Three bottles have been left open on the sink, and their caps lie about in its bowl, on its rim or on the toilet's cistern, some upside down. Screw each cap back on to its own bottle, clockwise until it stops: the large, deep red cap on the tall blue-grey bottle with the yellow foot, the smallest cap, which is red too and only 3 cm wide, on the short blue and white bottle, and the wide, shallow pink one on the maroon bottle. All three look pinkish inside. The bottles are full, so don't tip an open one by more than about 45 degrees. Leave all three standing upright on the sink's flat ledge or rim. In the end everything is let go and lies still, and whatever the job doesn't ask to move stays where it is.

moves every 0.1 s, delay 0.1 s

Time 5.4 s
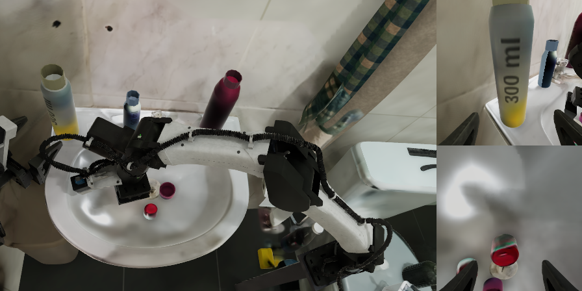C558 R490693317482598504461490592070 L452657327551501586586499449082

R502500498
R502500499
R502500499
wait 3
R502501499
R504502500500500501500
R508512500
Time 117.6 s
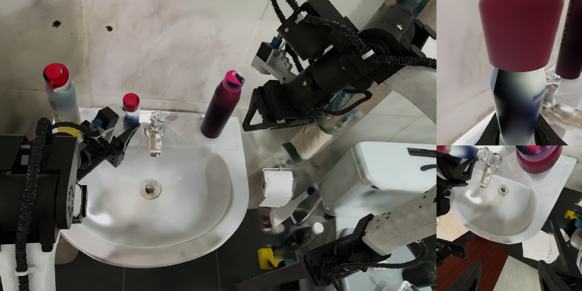C558 R548620324470595498588529538062 L492666345558504581581504442035

L501511496495500499490
L501506497497500500490
L501506498497500500490
L500506498497500500490
L500506498
L500506498
L500506498
L501506498
L500505498497500500527
L500505498497500500527
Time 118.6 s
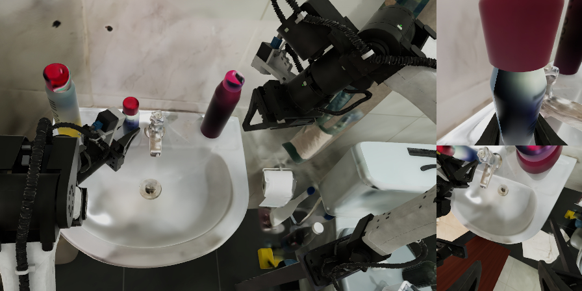C558 R548620324470595498588529538062 L492668344558507581581501441036

L500505498498500500523
L498500502
L498500503
L498501503
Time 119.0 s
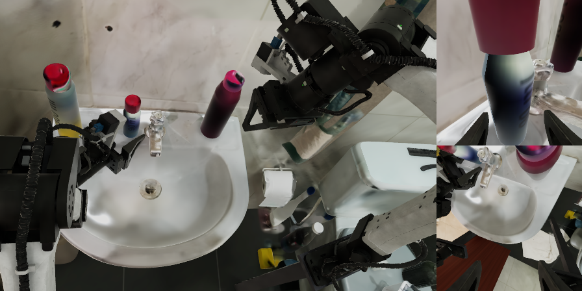C558 R548620324470595498588529538062 L493669343560508580580500440061

L497497498
L496493494500500500500
L492493487498500500500
L488494481497501500500
L480489474497501500500
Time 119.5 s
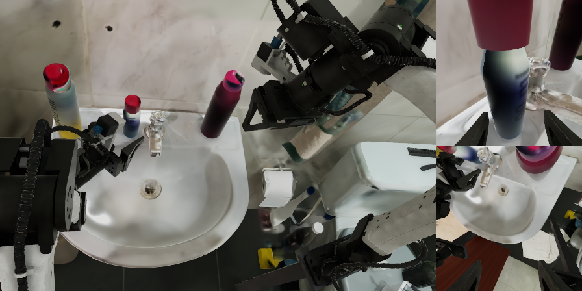C558 R548620324470595498588529538062 L492669340559510580580499441061

L477485467498502500500
L475479466
L476473470504502501500
L482470480508502502500
